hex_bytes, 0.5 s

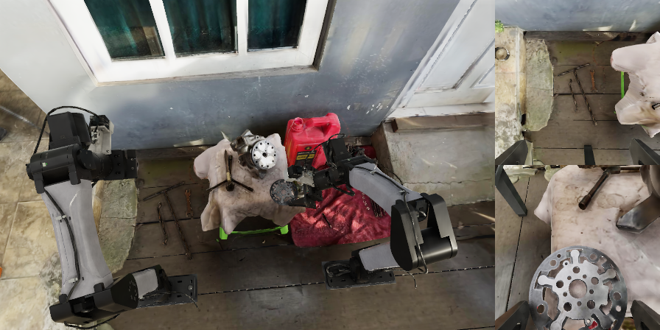R 117 849 356, -77 63 -1, 0 1 100, 92. L -346 641 339, -5 88 46, 100 1 9, 92. Camera 862, -2 88 47, 100 2 0

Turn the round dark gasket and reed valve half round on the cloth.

8947F76747FE81A7F7000800800800800800800000
